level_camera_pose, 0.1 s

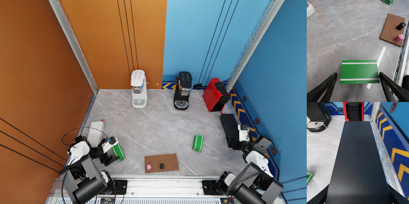R 498 790 375, 2 62 79, 100 1 -3, 81. L -233 813 302, 62 71 34, 50 -3 -86, 95. Camera 877, 0 76 64, 100 0 0
R624698344502562579600501497081 L442703325562571534550497414095

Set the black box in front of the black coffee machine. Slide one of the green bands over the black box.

R624698344502562578600501497039 L441709325559573533549500413095
